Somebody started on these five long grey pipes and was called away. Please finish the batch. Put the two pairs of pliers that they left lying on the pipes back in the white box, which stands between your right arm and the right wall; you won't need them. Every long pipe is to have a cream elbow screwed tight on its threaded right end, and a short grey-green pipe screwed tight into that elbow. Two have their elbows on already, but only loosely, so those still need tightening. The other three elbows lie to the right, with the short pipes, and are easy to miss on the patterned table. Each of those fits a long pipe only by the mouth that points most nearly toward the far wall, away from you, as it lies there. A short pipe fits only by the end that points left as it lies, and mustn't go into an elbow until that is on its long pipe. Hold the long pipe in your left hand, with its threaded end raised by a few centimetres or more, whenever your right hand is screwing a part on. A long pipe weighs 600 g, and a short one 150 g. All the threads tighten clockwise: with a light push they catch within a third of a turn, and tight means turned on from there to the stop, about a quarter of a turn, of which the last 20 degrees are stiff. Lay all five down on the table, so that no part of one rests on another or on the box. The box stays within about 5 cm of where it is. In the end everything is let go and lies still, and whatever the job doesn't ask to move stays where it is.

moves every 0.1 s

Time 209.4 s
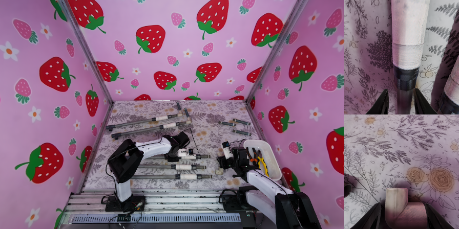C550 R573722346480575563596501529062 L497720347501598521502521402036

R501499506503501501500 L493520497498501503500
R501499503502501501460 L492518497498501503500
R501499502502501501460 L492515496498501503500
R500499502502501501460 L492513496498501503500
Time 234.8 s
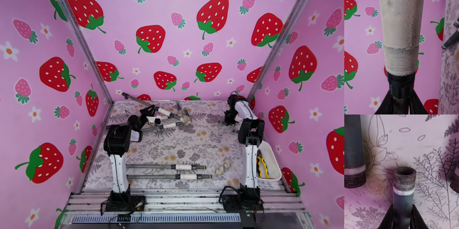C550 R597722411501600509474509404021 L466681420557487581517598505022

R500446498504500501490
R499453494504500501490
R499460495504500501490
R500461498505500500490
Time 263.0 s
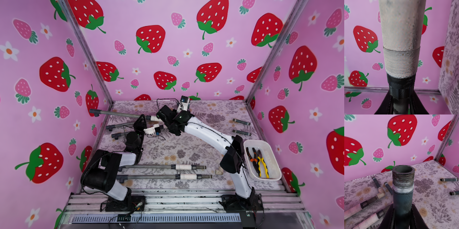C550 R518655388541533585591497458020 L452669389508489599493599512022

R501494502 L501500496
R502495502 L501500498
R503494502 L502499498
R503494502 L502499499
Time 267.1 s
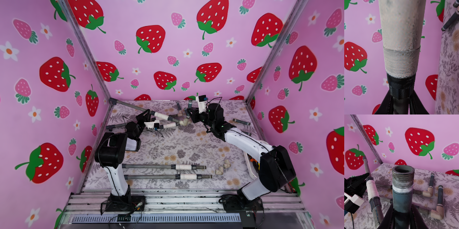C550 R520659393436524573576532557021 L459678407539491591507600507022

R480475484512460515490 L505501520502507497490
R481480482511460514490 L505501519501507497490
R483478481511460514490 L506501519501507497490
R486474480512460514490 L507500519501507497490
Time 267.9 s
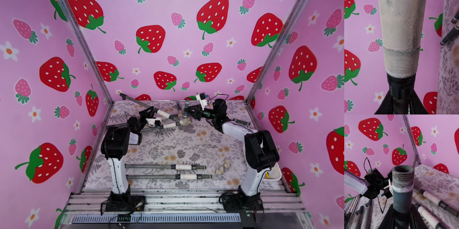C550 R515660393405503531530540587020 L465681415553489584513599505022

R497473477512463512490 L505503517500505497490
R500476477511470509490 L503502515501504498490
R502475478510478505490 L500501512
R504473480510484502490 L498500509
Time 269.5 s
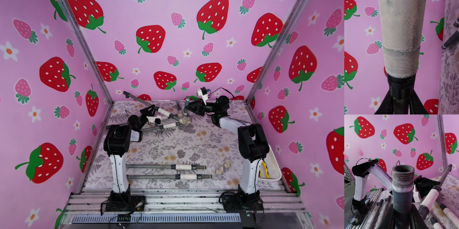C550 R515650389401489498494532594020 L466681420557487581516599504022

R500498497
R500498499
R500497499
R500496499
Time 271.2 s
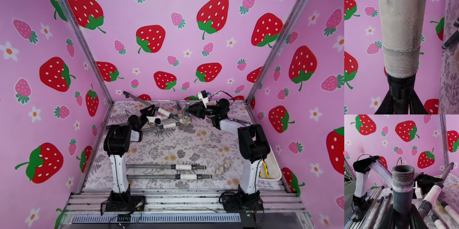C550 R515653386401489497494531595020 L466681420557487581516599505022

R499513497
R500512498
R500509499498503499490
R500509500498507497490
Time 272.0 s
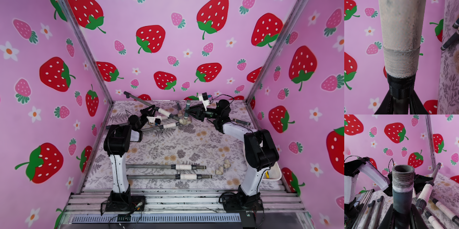C550 R515653385402493516513531594020 L467682420558487581517598504022

R500513505494525491490
R500514506494526490490
R500514506494526490490
R501514506494527490490
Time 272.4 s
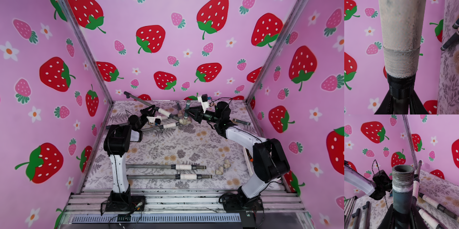C550 R515653386407501538536532588020 L467682420558487581517598503022

R501515506494527491490
R501514506495527491490
R502512506495527491490
R503511506495527491490
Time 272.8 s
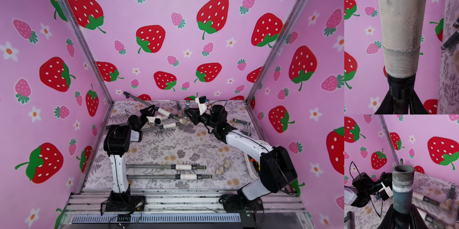C550 R515654386424512564564530571020 L466682420557487581517598504022

R503511505495528491490
R503511505495528492490
R504509505495528492490
R504506505495528493490
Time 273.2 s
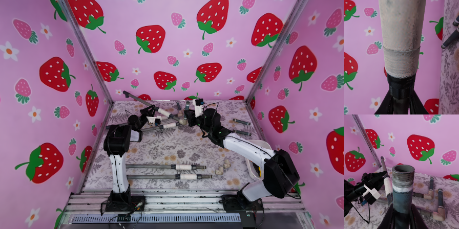C550 R516656387443520580582525552021 L466682420557487581515599505022

R504504505495528493490
R504504505495528494490
R504506506495529494490
R503509506495529494490 L498499501
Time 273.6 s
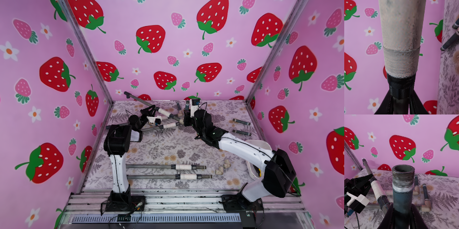C550 R516655386470527592595516526021 L467682420558487581517598503022

R504511506494530494490 L498499501
R504511506495530494490 L498499500
R504512504495530494490
R505512503495530494490
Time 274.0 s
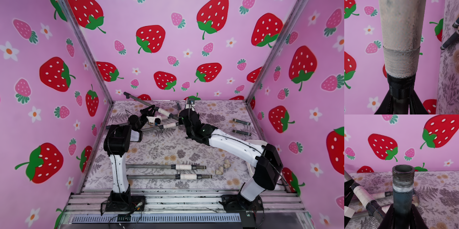C550 R516655387498532595600508500020 L467682420557488581518598503022

R506513502496531494490
R507513501496531494490 L501498499
R508513499497532493490 L502498499
R510513497498532493490 L503497498503501502490
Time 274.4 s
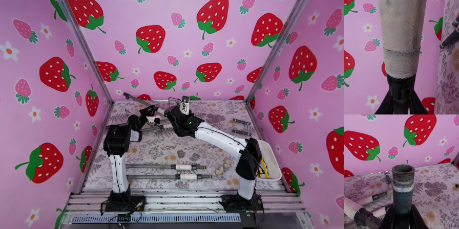C550 R515655388522535591597500477020 L466682420556489582518598501022

R510514496499524495490 L495492486504495504490
R512514495501516497490 L487487474504489507490
R512512495502510498490 L486485469504487507490
R510506498503507498490 L482476466506483507490
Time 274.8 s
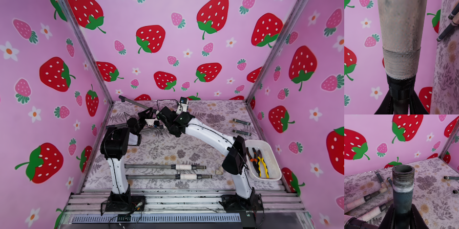C550 R516657387537537585592497462021 L462682414548491587513599502022

R506504501504506498490 L480474465507482508490
R505505501503505498490 L482479467506483506490
R503505502502504498490 L484479465505483506490
R502505503501503497490 L486480462505482506490
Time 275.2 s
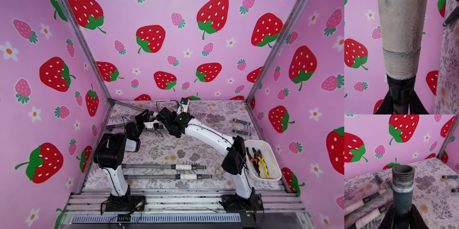C550 R517657386539536585591498459021 L456677405532491594505600508022

R502504503501502497490 L487482464504483505490
R502504503501502498490 L490482465504484505490
R502503503 L494483469504487505490
R501504503 L495486471504488504490
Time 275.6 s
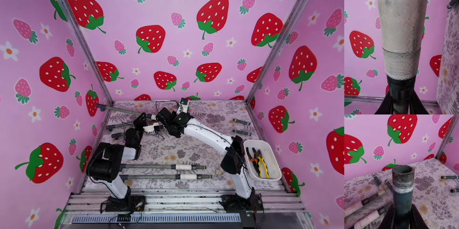C550 R517657386541534585591498458021 L453673396518490598497599510022

R501504502 L496489474503490503490
R501503502 L498491478502492502490
R501498502 L500493484502496501490
R501495502 L501495490
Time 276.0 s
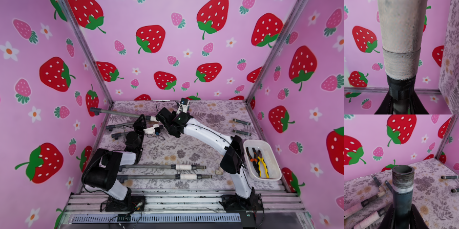C550 R517657387541533585590498457021 L452670390508489599491599512022

R501493502 L501497493
R502491502 L502498494
R503488502 L503498494
R504487502 L504499494
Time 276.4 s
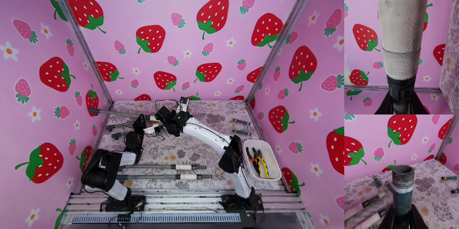C550 R516656388541533585590498457021 L451669390506488599492599512022

R504489501 L504500494
R505492500 L504502495
R506493500 L505502497
R506492501 L506501498500503500490
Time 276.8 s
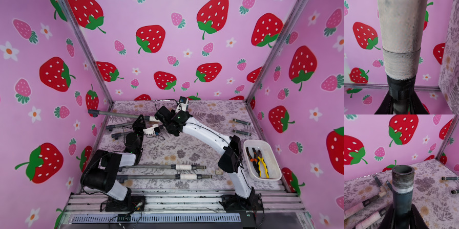C550 R516656388541534585591497458021 L451670389505488599492599512022

R507492501 L505500499500503500490
R507492502 L505500499500503500490
R506492502 L505500499
R506492502 L505500499
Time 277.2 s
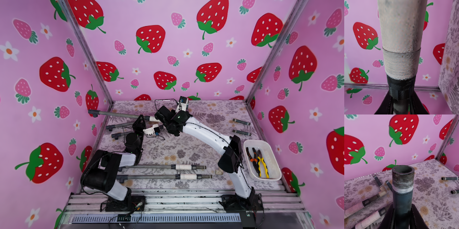C550 R516655388541534585591497458021 L451669389505488599493599512022

R506493501 L505500499
R506494501 L504501500
R505495501 L504501500
R505495501 L504501500
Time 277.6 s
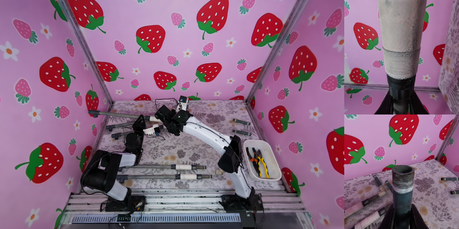C550 R516655388540535585591496458021 L451669389505488599493599512022

R504495500 L503501500
R504495500 L503501500
R504495500 L502501500
R503495500
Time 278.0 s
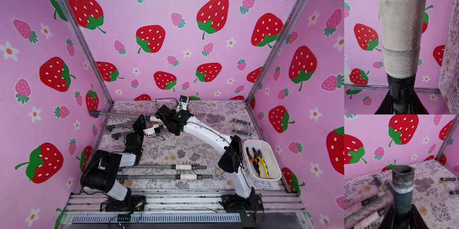C550 R517655388541535584591495458021 L452669389507488599493599513022

R502496500
R501497500
R501497500
R500497500
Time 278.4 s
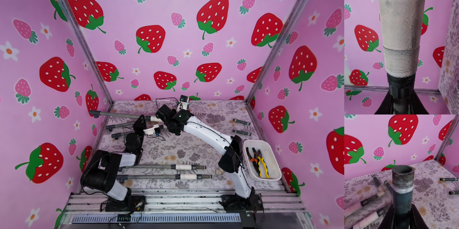C550 R517655388541535584591495458021 L452669389508488599494599513022

R500498500
R500498500
R500498500
R500498500
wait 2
R500499500501500500522
R500499500501500500522 L498501501
R499499500501500500519 L499502501
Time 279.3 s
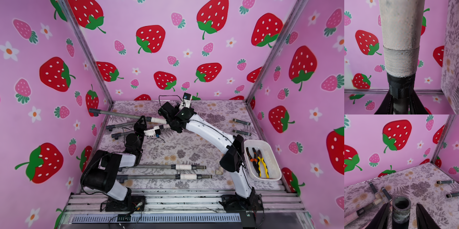C550 R523650391546530583588498452040 L453671388511489599486598512022

R485510494497495500500 L496497503500498495490
R474521490493492500500 L492492504501496491490
R475523492493492499500 L492492504502496490490
R483523497494486502526 L493492504502496490490
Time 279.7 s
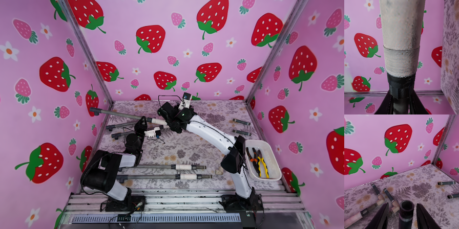C550 R520648389544529585589500455041 L454672388512490599485598512022

R490521501495481504526 L494492504502497492490
R493510502499475508514 L496492503502498493490
R490484507505473516500 L498492503502499496490
R487474510508471519500 L500493502502500498490
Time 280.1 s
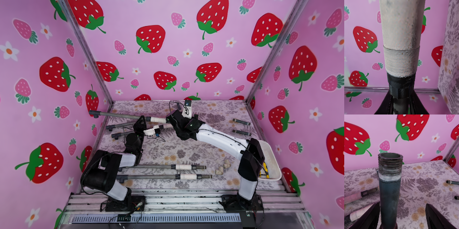C550 R521660386528537589596494472066 L452671388508489599492599511022

R483476511508470518500 L501496501
R481484509507468515500 L501498500
R480487508507467514500
R481486506507467514500
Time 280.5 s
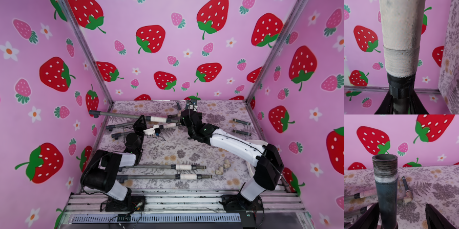C550 R521659387497536593600508500066 L452670389508489599493599512022

R481483504507467515500
R481480501508466515500
R481480499508466514500
R481481497508465514500
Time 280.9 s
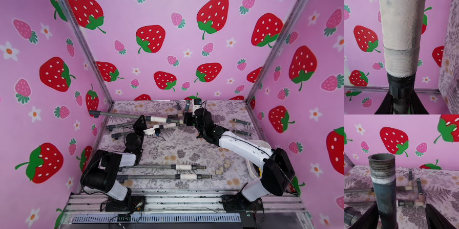C550 R520660389469533589595518526066 L452670389508489599493599512022

R481481496508465514500
R481482494508465514500
R482481492509465514500
R483480490509464514500
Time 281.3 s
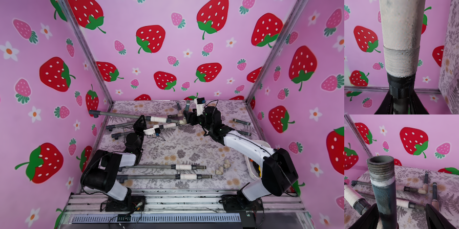C550 R519660390447527580584526547066 L452670389508489599492599512022

R484482489509464513500
R484485490508472510500
R485491490505480506500
R487494491504487504500
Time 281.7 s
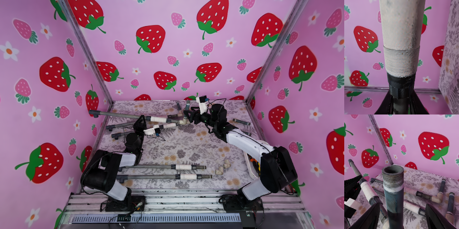C550 R518657389428518567568531566066 L452670389508489599492599512022

R491494493503491503500
R493496496503493502500
R495497497503495502500
R496499499502496501500
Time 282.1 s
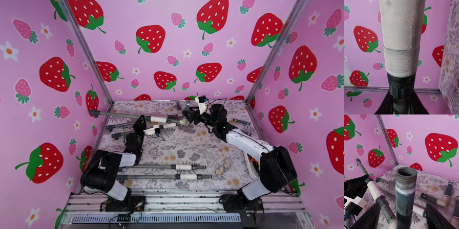C550 R516655387423515562563531571066 L452670389508489599492599512022

R498500500
R499500500
hold
hold
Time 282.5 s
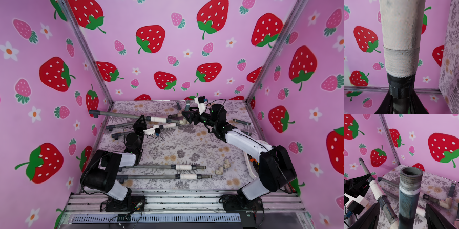C550 R515656387421514560561531573066 L452670389508489599492599512022

hold
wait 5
R499501505499501501487 L500499500
R498502509497501502487
R498501509497501502474
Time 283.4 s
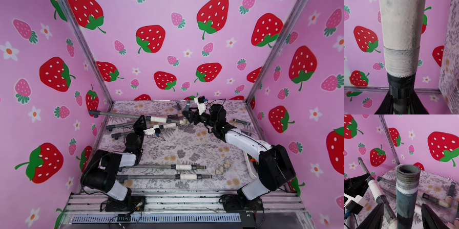C550 R515657388422515560562531572050 L452670389508489599492599512022

R498498507498501502481
R499493504500501503490
R499491502
R499492502
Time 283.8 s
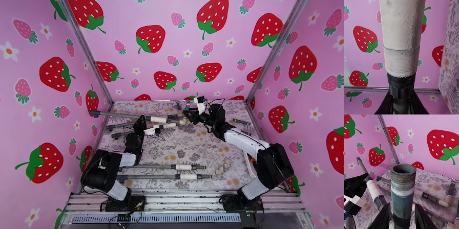C550 R515658389422516560562532572036 L452670389508489599492599512022

R499492502 L500498499
R499493502500500502463 L500498499
R499494502500500501463 L500498499
R499497501500500501480 L500497499
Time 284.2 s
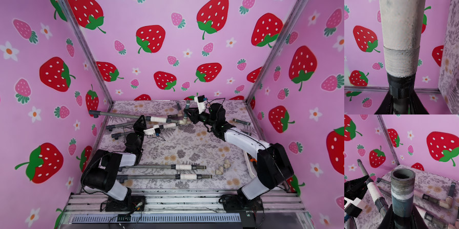C550 R515657389422514561562533572021 L452670389507489599492599512022

R499498500500500501480 L500498499
R499498500500500501480 L500498499
R500498501499508498490 L500497495501499501490
R501499501498516496490 L500495491501497501490
R503499503497523493490 L499494487501495502490
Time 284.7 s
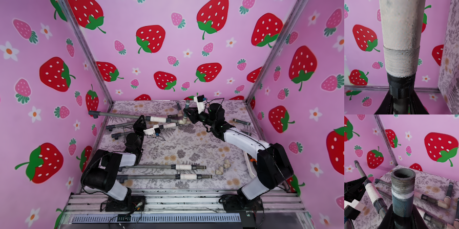C550 R514656390425515564565532569021 L451671388506489599493599511022

R505500502496528492490 L501493483501494503490
R509501504495532490490 L503490480502494504490
R513504506494535490490 L506490480502495506490
R516509506493537489490 L508492480501496507490
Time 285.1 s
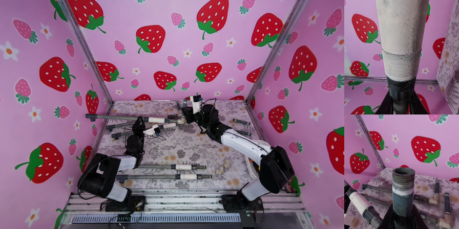C550 R512653390442520579581527552021 L449669385495488599494599512022

R518512505492537489490 L509493480501496509490
R519514504492537489490 L510494480501497509490
R521516506492538489490 L512495480500498511490
R522517506492538489490 L513496480500498511490
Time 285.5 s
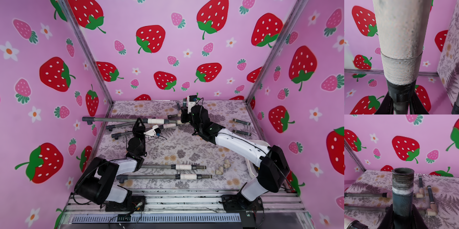C550 R512653390468529590594520527021 L448667380486487598492599512022

R522516505493538490490 L515495480500499511490
R524513503494538489490 L516495480500500510490
R524510502496538489490 L518495480500501510490
R524507500497537490490 L518495481500502510490
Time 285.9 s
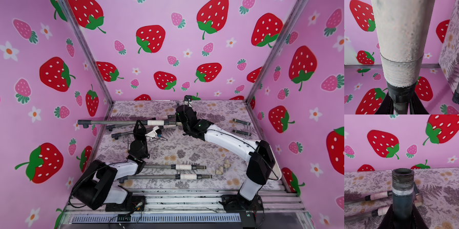C550 R513656391498537593600510498021 L448666376478487597487599510022

R523505498498537491490 L518495481500503509490
R523503497499537491490 L519495481500503509490
R523502496500537491490 L520496481500503508490
R520503500495526492490 L520499486500505507490
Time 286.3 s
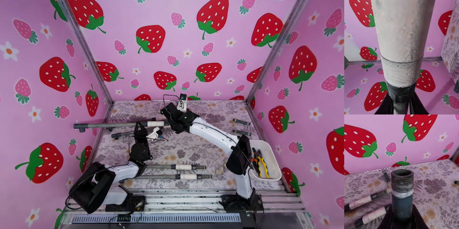C550 R514657392529540587595496470021 L448663371471485594482598509022

R517506504488515493490 L519501491500508506490
R515506501490508497490 L519502495499510505490
R515505499494506499490 L520504496499511505490
R516507498497505500540 L521505497498512505490
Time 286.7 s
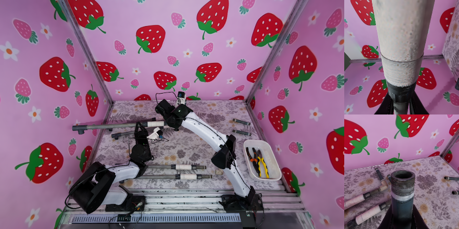C550 R514657392536545581593490464024 L449663370470484594481598510021

R513506500498505500540 L519505498498511505490
R512505501499504499535 L516504499499510504490
R509505499497502496506 L508503501499505503490
R505506497497500495500 L502503502499502502490
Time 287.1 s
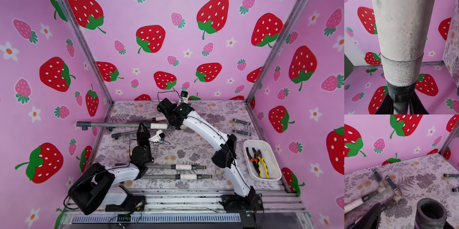C550 R517657393538546580591493460062 L453663369478484596479597512021

R503505497497500495500 L501503502
R501504498498500497500 L500502501
R500503499499499497500 L500502501
R496498493501499499500 L499502501
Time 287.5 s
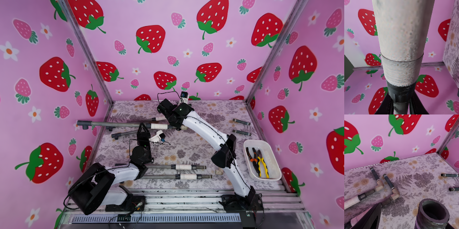C550 R518658393540547579591490460062 L454663369479484597479597511021

R493494488502499500500
R492488484504500502500
R490486481504500502500
R490485482505499503500
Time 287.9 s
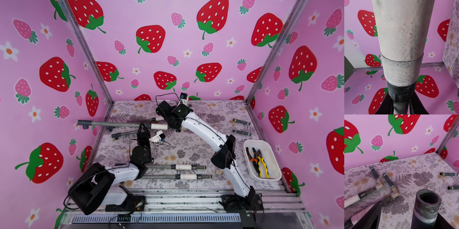C550 R517657390540546579591491460062 L454664369480484597478597511021

R491486485504499503500
R494490487503500502500
R494488487503500502500
R494488487504500502500
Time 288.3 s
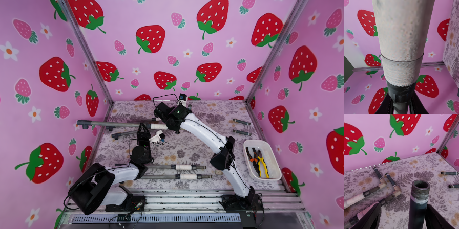C550 R515655386538545580591494460062 L454664369480484597478597511021

R495491489503500501500
R497495492
R499495495
R501495498 L498499499
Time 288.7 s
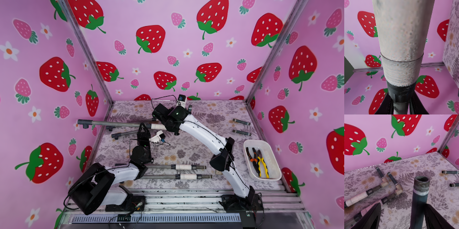C550 R513654384537545581592496460062 L454664369481485597477597511021

R502495498 L498499499
R502496499 L498499499
R502497498 L498499500
R501497499 L498499500
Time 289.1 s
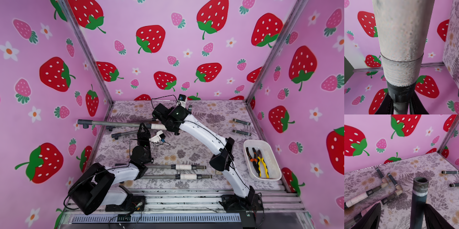C550 R513654384538545581592496460062 L454664369481485597477597511021

R501498499 L498499500
R500498499 L498499500
hold
hold
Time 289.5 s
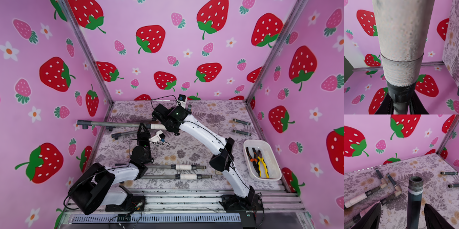C550 R514653384538544581591495460062 L454664369479485597478597510021

hold
hold
hold
hold
R505502486497499501500 L507506506495499498490
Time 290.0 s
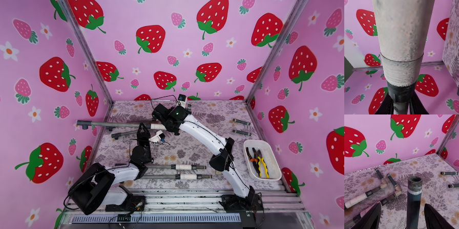C550 R514653384538544581591495460062 L454664369479485597478597510021

R511503472495497502500 L514514511489498496490
R514502464493497503500 L517518515486497495490
R521495462495496509500 L518523517483496495490
R526494465495497512500 L516529517481495496490
